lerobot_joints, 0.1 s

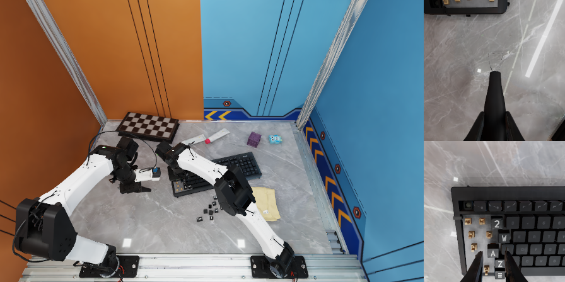R joints 50 139 126 -66 8 34, 348 76 52, 22 4 -98, 25 -97 2, 26. L joints -12 83 68 -68 6 63, 256 233 126, 4 -11 -99, -97 -24 -1, 23. Camera -124 -59 885, 64 0 -77, 0 -100 0
{"right_j1.pos": 50.1, "right_j2.pos": 138.9, "right_j3.pos": 125.6, "right_j4.pos": -65.5, "right_j5.pos": 8.1, "right_j6.pos": 34.4, "right_grip.pos": 27, "left_j1.pos": -12.0, "left_j2.pos": 83.4, "left_j3.pos": 67.7, "left_j4.pos": -67.7, "left_j5.pos": 5.6, "left_j6.pos": 63.1, "left_grip.pos": 24}

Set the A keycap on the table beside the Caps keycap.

{"right_j1.pos": 50.1, "right_j2.pos": 140.7, "right_j3.pos": 126.7, "right_j4.pos": -65.8, "right_j5.pos": 7.6, "right_j6.pos": 34.4, "right_grip.pos": 27, "left_j1.pos": -12.0, "left_j2.pos": 83.4, "left_j3.pos": 67.7, "left_j4.pos": -67.7, "left_j5.pos": 5.6, "left_j6.pos": 63.1, "left_grip.pos": 0}
